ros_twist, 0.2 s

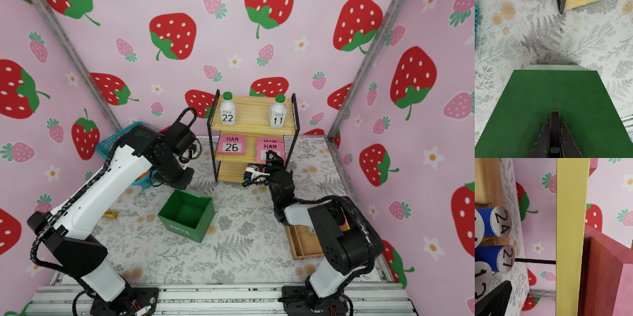R 450 -190 162, 99 10 -9, 9 -1 100, 84. L 290 117 239, 16 -6 -99, -36 -93 -1, 9. Camera -52 -59 791, 63 0 -77, -1 -100 0

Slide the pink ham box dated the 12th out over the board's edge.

right_twist: {linear: {x: -0.019, y: 0.000, z: 0.104}, angular: {x: 0.02, y: -0.02, z: 0.01}}
right_gripper: {position: 0.084}
left_twist: {linear: {x: 0.000, y: 0.000, z: 0.000}, angular: {x: 0.00, y: 0.00, z: 0.00}}
left_gripper: {position: 0.002}
